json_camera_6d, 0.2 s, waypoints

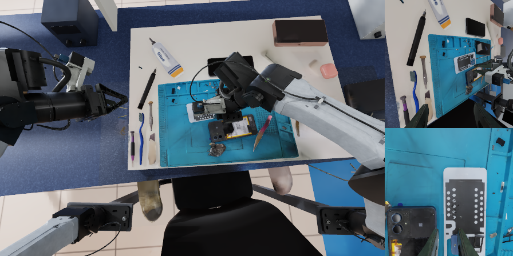R 77 -50 582, -37 21 90, -18 -97 15, 25. L -195 -67 455, 61 -19 77, 76 -13 -64, 56. Camera 608, -1 -22 -98
{"right": {"position": [0.077, -0.050, 0.582], "rotation": [-0.910, 0.111, -0.399, -0.184, -0.972, 0.150], "gripper": 0.025}, "left": {"position": [-0.195, -0.067, 0.455], "rotation": [-0.224, -0.973, -0.061, 0.761, -0.135, -0.635], "gripper": 0.056}}

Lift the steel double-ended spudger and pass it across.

{"right": {"position": [0.106, -0.067, 0.569], "rotation": [-0.909, 0.106, -0.404, -0.177, -0.974, 0.141], "gripper": 0.025}, "left": {"position": [-0.195, -0.067, 0.455], "rotation": [-0.224, -0.973, -0.061, 0.762, -0.136, -0.634], "gripper": 0.057}}
